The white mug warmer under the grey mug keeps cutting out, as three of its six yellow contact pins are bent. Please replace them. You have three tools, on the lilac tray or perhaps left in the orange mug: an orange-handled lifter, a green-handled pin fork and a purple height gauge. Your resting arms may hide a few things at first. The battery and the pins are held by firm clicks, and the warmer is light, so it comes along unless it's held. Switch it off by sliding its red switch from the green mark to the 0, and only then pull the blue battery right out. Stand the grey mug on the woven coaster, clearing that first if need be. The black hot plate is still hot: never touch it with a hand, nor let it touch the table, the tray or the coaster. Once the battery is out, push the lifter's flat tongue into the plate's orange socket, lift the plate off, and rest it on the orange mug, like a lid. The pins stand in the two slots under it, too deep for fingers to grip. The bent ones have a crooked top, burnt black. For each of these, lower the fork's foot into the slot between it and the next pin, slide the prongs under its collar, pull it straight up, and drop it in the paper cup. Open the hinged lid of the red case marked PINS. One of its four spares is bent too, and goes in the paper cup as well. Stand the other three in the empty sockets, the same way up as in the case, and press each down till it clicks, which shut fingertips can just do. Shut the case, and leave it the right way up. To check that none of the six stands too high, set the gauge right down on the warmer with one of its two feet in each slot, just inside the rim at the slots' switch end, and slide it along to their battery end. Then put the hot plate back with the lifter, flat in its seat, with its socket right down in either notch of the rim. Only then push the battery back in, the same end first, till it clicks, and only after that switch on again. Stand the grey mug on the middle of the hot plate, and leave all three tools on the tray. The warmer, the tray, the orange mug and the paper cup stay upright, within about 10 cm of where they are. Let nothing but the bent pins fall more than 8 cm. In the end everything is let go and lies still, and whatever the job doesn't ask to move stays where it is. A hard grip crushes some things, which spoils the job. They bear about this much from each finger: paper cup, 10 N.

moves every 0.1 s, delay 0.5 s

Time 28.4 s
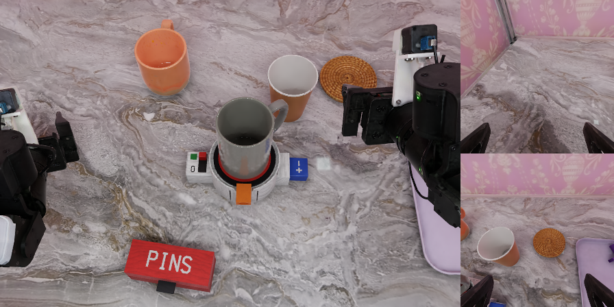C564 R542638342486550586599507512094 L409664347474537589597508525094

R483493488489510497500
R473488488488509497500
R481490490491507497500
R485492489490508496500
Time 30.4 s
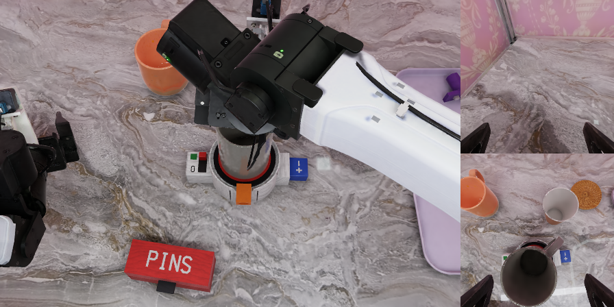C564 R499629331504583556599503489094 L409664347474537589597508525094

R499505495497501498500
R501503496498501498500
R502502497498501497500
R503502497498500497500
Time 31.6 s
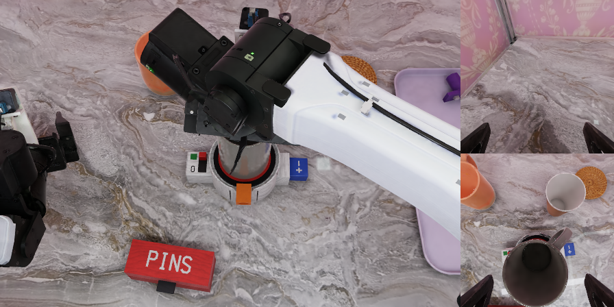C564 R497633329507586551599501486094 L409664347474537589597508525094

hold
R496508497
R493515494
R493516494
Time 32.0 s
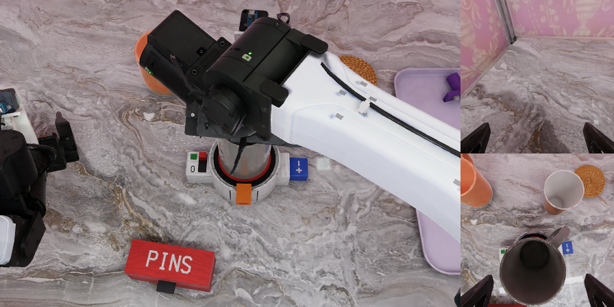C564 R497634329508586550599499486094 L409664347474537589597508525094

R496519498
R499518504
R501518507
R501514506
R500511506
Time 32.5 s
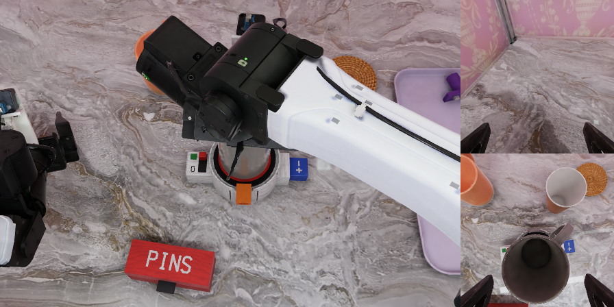C564 R496635327507587549599499487094 L409664347474537589597508525094

R501511507
R502513508
R504514508
R504514509
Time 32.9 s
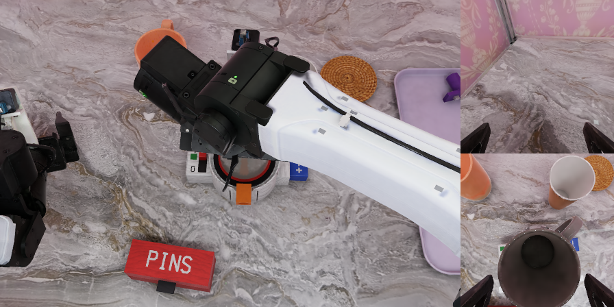C564 R495640327507587549599499487094 L409664347474537589597508525094

R504511507
R503509505
R503507503
R504507503
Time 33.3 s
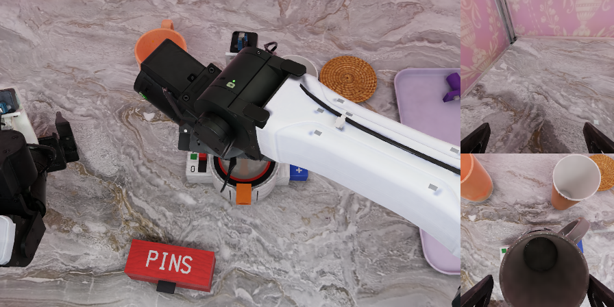C564 R494641328507586550599500486094 L409664347474537589597508525094

R504506502
R504506502
R504505502
R502502502
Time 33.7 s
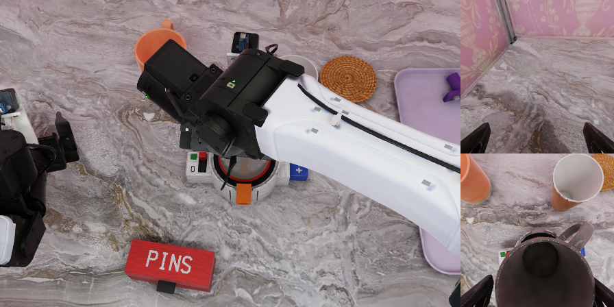C564 R494643329507586550599501486094 L409664347474537589597508525094

hold
hold
hold
hold
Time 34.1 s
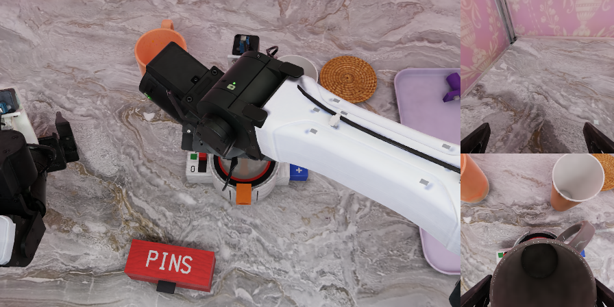C564 R495645329507586550599500486094 L409664347474537589597508525094

R500499500501500500460
R501499500501500500460
R500499499500500501460
R500499499500500501460
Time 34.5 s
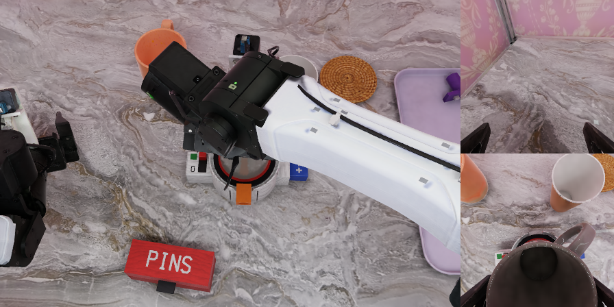C564 R495645330507586550599499486094 L409664347474537589597508525094

R500499499500500501460
R500488499
R501476500
R515474499
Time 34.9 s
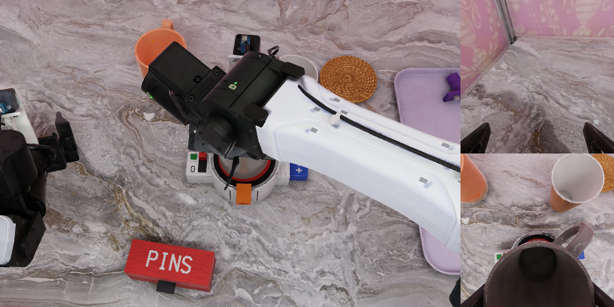C564 R495645330508586550599499486082 L409664347474537589597508525094

R529473500
R538474501503501501490
R545472500504501502490
R543474501505500503490
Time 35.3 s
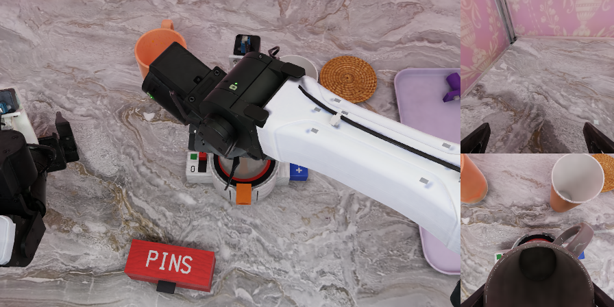C564 R495645330508586550599499486082 L409664347474537589597508525094

R542478502505499504490
R529480504505498504490
R525482512506498505490
R524485519507497505490
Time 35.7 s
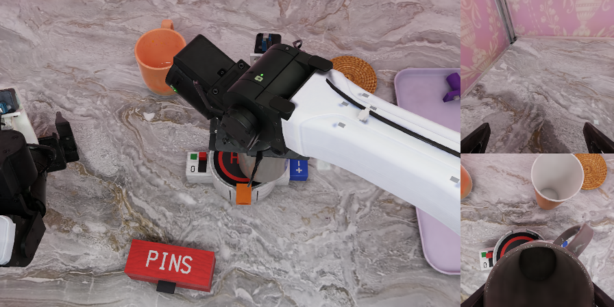C564 R504644328511588546599496486082 L409664347474537589597508525094

R531488522507498505490
R524485519507498504490
R517485526507497504490
R512488535508496505490
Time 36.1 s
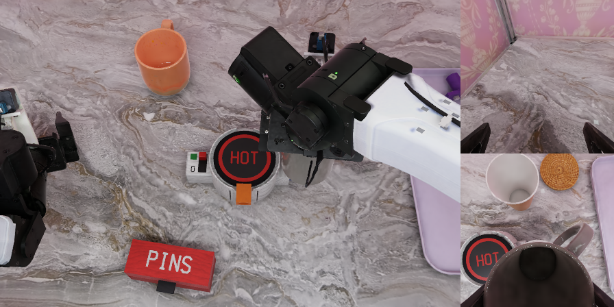C564 R519642327512589545599494484082 L409664347474537589597508525094

R513493541507496505490
R511494536507498504490
R506498538506497502490
R502500540506496503490
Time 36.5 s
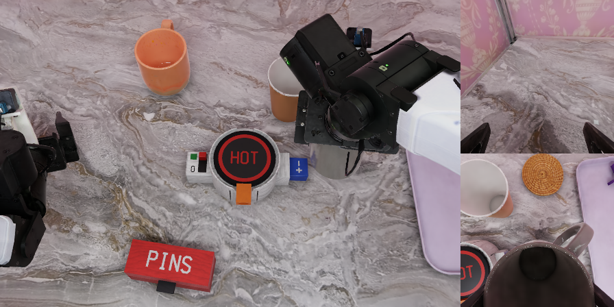C564 R531645331513589544598494483082 L409664347474537589597508525094

R501499543506496503490
R502493544508498504490
R498483538510498504490
R494480535511498505490
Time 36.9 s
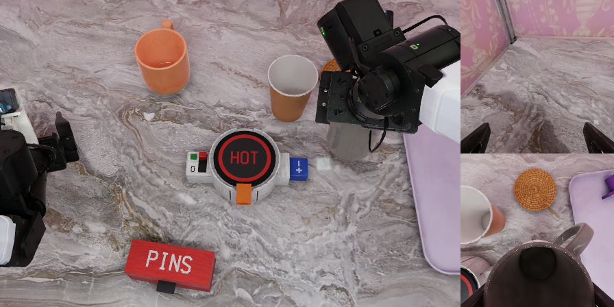C564 R538646339512589545598495483082 L409664347474537589597508525094

R494480532510498505490
R495482531509499504490
R496483529508499504490
R496482527508499504490
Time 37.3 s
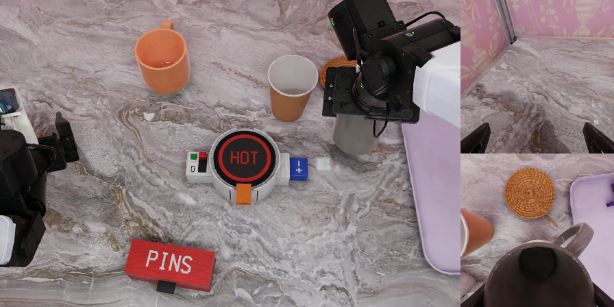C564 R542653346512590541599493485082 L409664347474537589597508525094

R496481527509499504490
R496481527509499504490
R496481527509499503490
R495481525509499503490
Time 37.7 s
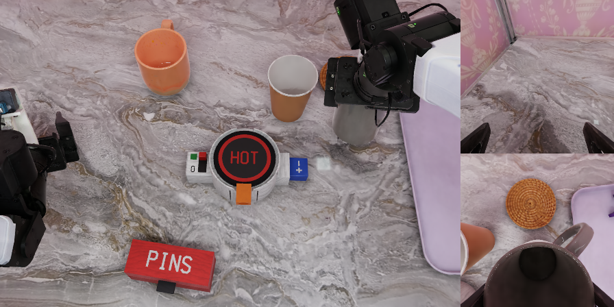C564 R543654351511590543599495486082 L409664347474537589597508525094

R494479523509499504490
R493478521509500504490
R493478520509500504490
R493478519509500504490
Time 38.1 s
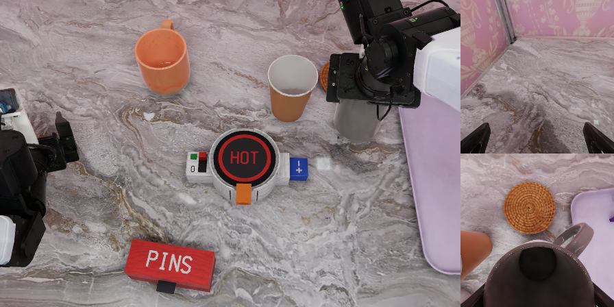C564 R544655353511590542599495486082 L409664347474537589597508525094

R493479519509500504490
R494481517508500503490
R496487512506500502490
R498494505503500501490
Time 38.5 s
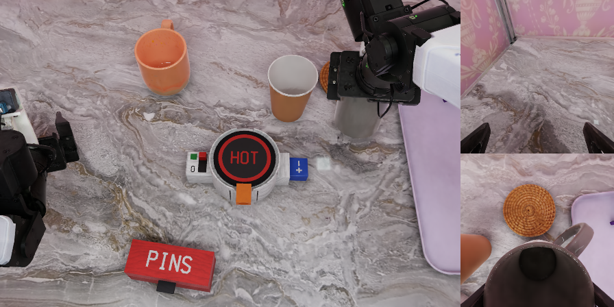C564 R544655354511590542599495487082 L409664347474537589597508525094

hold
hold
hold
R502503511
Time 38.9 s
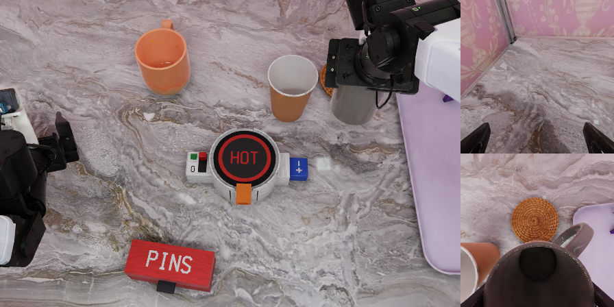C564 R543651358508587548599498487082 L409664347474537589597508525094

R503505523
R504506534
R504507534
R503506527
R501504514
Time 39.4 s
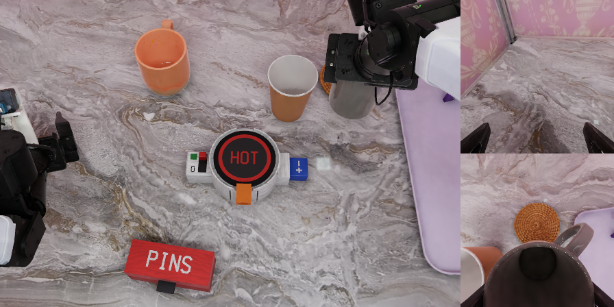C564 R542650359508587549599499486082 L409664347474537589597508525094

R500505509
R500507508
R500508510
R501508509
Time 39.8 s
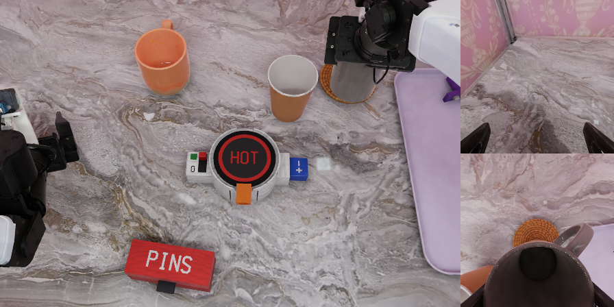C564 R544652370508586550599499485082 L409664347474537589597508525094

R501507507
R500507504
R499508501
R498510500
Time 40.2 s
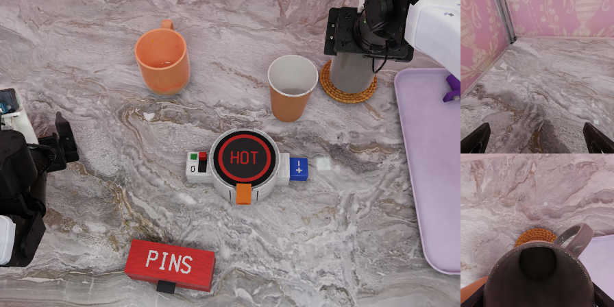C564 R544653375508586551599499486082 L409664347474537589597508525094

R499510500
R499509500
R499509499
R499509498
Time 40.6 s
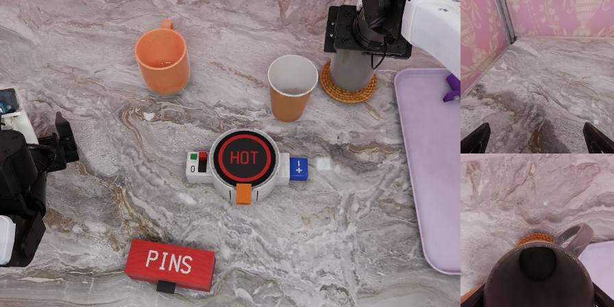C564 R545655377508586550599499486082 L409664347474537589597508525094

R499509498
R499509498
R500509497
R500507497
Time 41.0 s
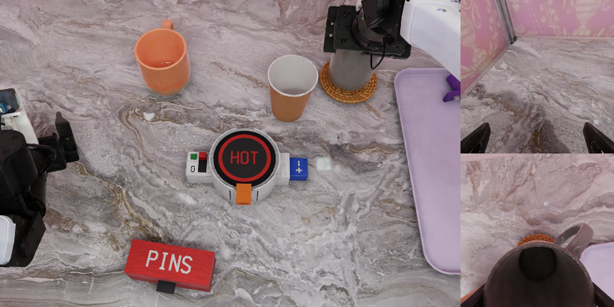C564 R544655378508586550599499486082 L409664347474537589597508525094

R500504498
hold
hold
R500500500500500500514 L507500499499505501500
R500500500500500500513 L514499498498511501500
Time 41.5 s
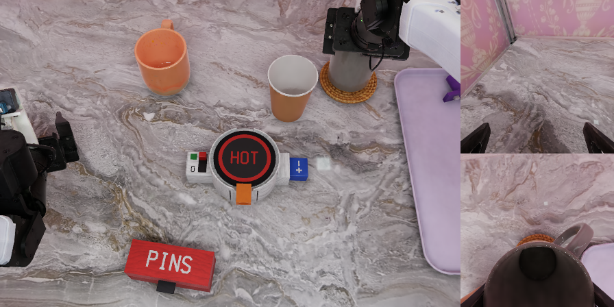C564 R544657377508586550599499486082 L409664347474537589597508525094

R499488496500500500512 L523499496496518502491
R499479489 L531499495494523503491
R498468482498498500500 L536501494493527503490
R497458477499496500500 L538505492491529504495
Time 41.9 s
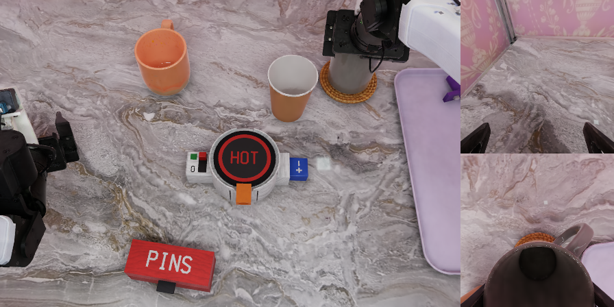C564 R544658377508587549599499486082 L409664347474537589597508525094

R494461470500489502500 L538507491491530504492
R489469466502481503500 L539506491491530504495
R485486462501475504494 L539504492492530503492
R483499463501472504494 L538500494493530503494
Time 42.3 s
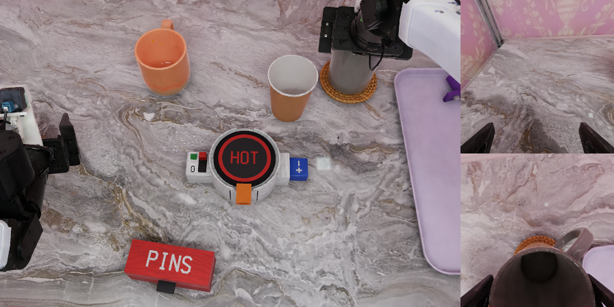C564 R544656378507586551599500486093 L415662346487538591599510510084

R481506469503471505493 L538497495493530503492
R481507472505470506500 L538497494493530503495
R481507474506470507495 L538498493493530503492
R482506476507470507500 L539499490493531503494
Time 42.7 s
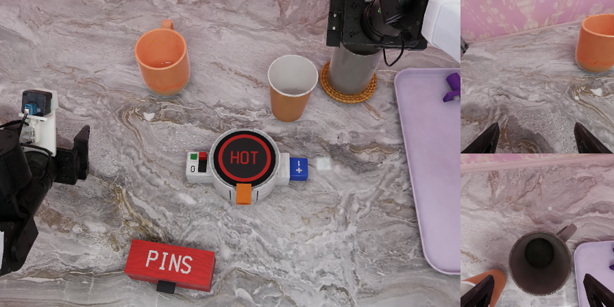C564 R544645372501584555600502496092 L425664344510546588598513483075

R481506477507470508495 L539500489493531502492
R481507475507469508500 L540500488493531502494
R481507474507469508494 L540503487492531502492
R481507472507469508500 L539504486491531502494
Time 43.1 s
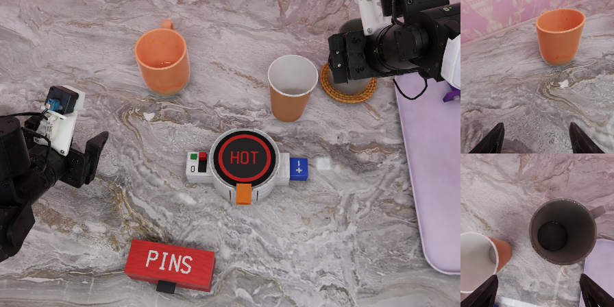C564 R541648361483583554597505522084 L435663343531552580589513457065

R480507471507469508495 L538505485490531502492
R480507471507468509500 L538504484491531502494
R480507470507468509495 L537504482490531502492
R481508468507468509500 L537504481490530502495
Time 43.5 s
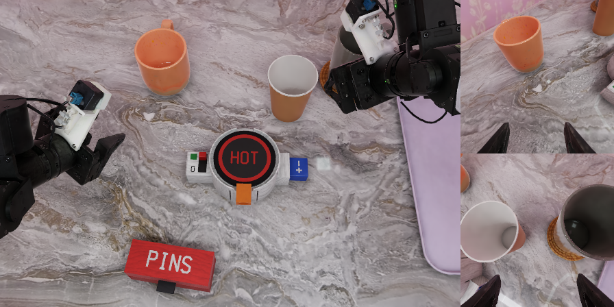C564 R538653355465578551587508548078 L444662342549557566574514434054

R481510466506468509495 L535503481490530501492
R481512465505468509500 L535503480490530501494
R482514464503468509495 L534503479489530501492
R483518464502470508500 L532502478489528501495
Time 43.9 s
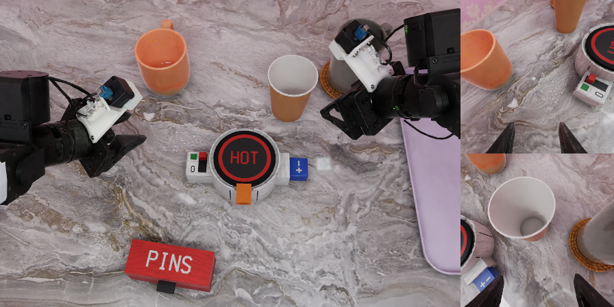C564 R535658348447573544571509570072 L455662341562563547552511416044

R487516467499477507500 L523502479490522500500
R489515467497479506500 L516502479491517499500
R490513468496481506500 L512502481491513498500
R491513469494483506500 L511501484492512498500
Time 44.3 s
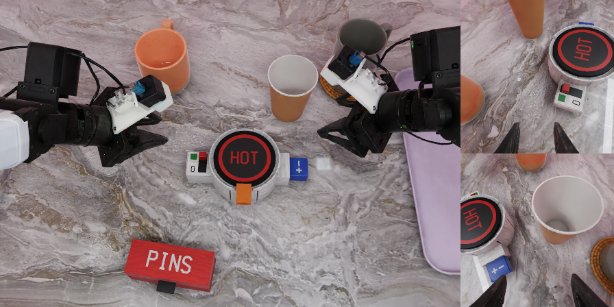C564 R532660342432566533547504588066 L465662340569568524527507404033

R492511471494485505500 L512500487493510498500
R494507475493489505500 L510499488494508497500
R494505477493490505494 L507499489494506497500
R494505477493490505494 L505499490495504497500
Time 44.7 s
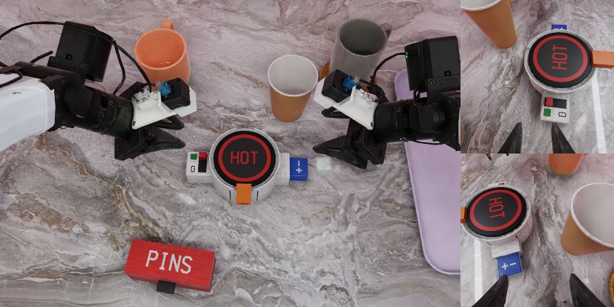C564 R529664338424562522526499596064 L472662338570571507507503400030

R493506477493489505500 L505499492495503497500
R493505478493490505500 L505498492495503497500
R494503480493492505500 L505499493495503497500
R495500482492495505500 L504499494496502497500
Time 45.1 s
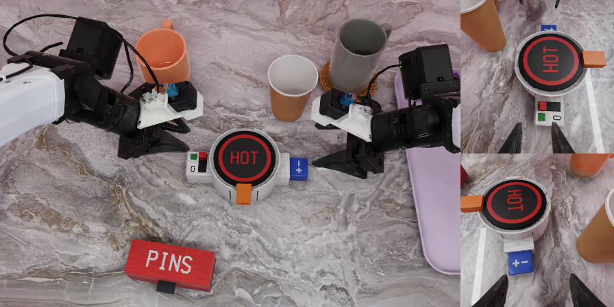C564 R528667334421560513514497599063 L474662336569572500499501400030

R495499484492496505500 L503499495497501498500
R495499485491497504500 L502499497
R496500485491498504500
R496500486490498504500
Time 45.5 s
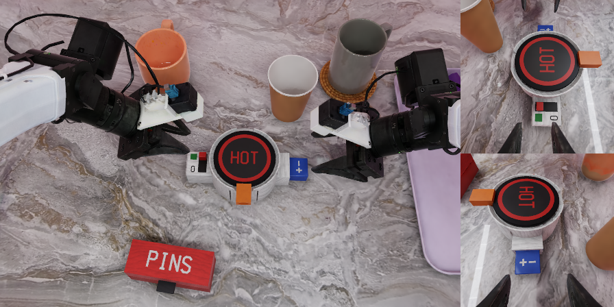C564 R528669332420560508506495600059 L474662335570572498498499400030

R497500487491498503500
R498501489493499502500
R499500493496499501500
R499500496
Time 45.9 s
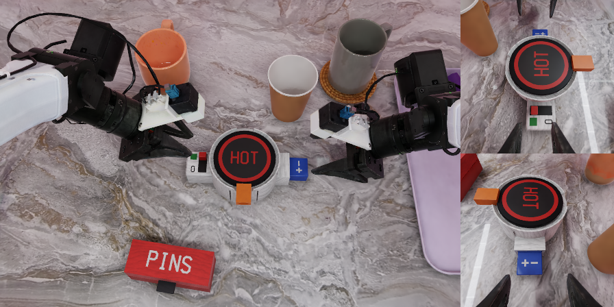C564 R527668332419559507504494600059 L475662334571570495496496400030

R500500498
hold
hold
hold
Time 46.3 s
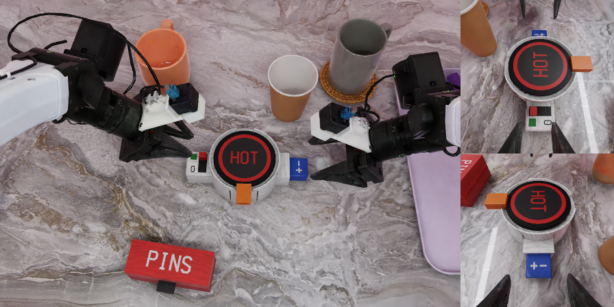C564 R527668329418557502502501600059 L475662334571570494496496400030

hold
R499508502 L502511502501500499492
R497514503 L504519503501500499492
R497519504501500500500 L506525503
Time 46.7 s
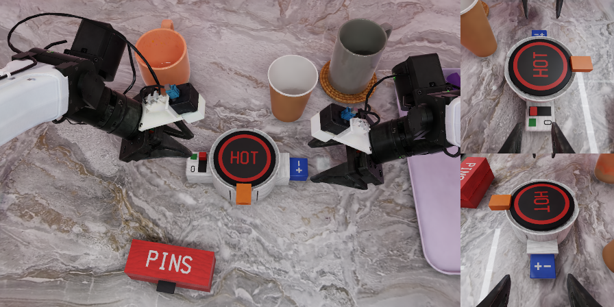C564 R527668328417556500502503600059 L475662334571570494496496400030

R497516502 L504521499
R496515501501501500494 L505516498
R494514500501501500494 L506513498
R494515500 L507513497
R495515500 L506514496
R496513500 L503513496
